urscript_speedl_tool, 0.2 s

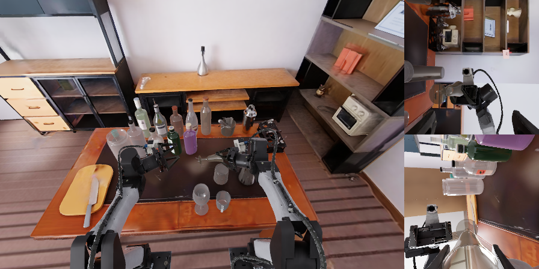R 76 608 450, -84 34 43, 34 94 -7, 45. L -115 558 441, 85 1 53, 0 -100 3, 80. Camera 872, 0 72 70, 100 0 0

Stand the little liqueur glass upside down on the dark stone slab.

speedl(in_tool([0.000, -0.067, 0.082, 0.38, -0.05, 0.12]), a=5) # right
rq_move(255) # right
speedl(in_tool([0.000, 0.000, 0.000, 0.00, 0.00, 0.00]), a=5) # left
rq_move(36) # left
